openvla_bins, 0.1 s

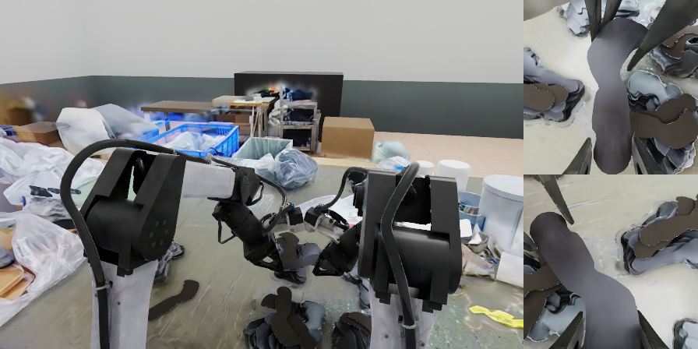R 137 210 708, -54 61 58, 53 -30 80, 43. L 35 198 699, 58 74 35, 9 36 -93, 35. Camera 560, 0 -93 -37

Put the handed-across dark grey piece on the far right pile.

128 128 128 128 127 128 83 128 128 128 128 129 126 155
